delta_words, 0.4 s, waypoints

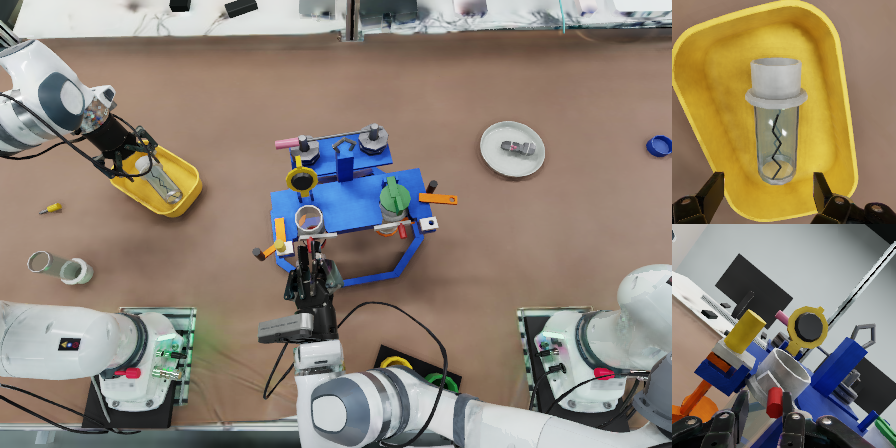R -66 665 179, -11 3 99, 77 -63 10, 29. L -517 812 438, 16 97 -18, 73 0 69, 72. Camera 934, -2 94 33, 100 2 0

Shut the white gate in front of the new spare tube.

R right 8 down 8 near 27 tipaway 0 open 1 L right 0 tipaway 0 close 1
